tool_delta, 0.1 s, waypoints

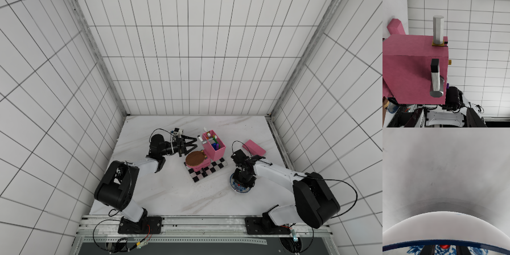R 264 853 313, -1 100 1, 86 1 -52, 24. L 15 646 442, 97 -3 23, -4 -100 4, 46. Camera 882, 0 76 64, 100 0 0

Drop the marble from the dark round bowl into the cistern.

R499499503499500500501 L501500500500500500501
